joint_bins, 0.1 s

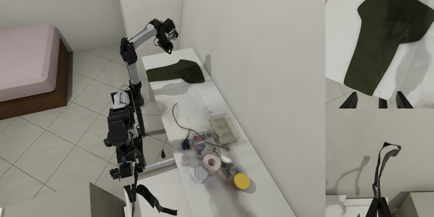R joints -83 81 113 -48 0 -3, 50 -583 501, 13 -95 -27, -99 -15 5, 7. L joints 34 89 100 -79 0 3, 277 388 266, 30 21 -93, 52 -86 -3, 50. Camera 133 -652 1061, 6 56 -83, 99 -10 0

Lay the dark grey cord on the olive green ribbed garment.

128 128 128 128 128 128 0 124 131 129 129 128 129 134
